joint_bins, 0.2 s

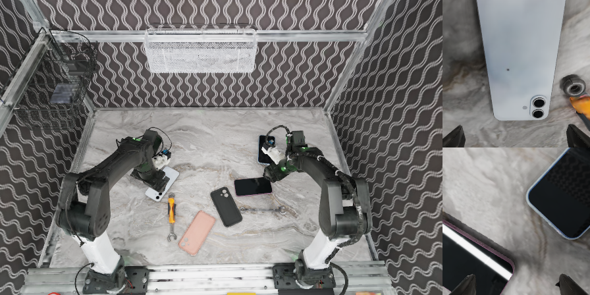R joints 2 100 63 -35 -17 -29, 370 -242 53, 28 30 -91, 57 -81 -9, 71. L joints -15 104 75 -60 0 16, 317 218 61, -1 0 -100, -51 -86 0, 89. Camera -101 -9 935, 55 -3 -83, -2 -100 2

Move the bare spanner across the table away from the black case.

122 117 113 125 113 95 175 128 128 128 128 128 128 242
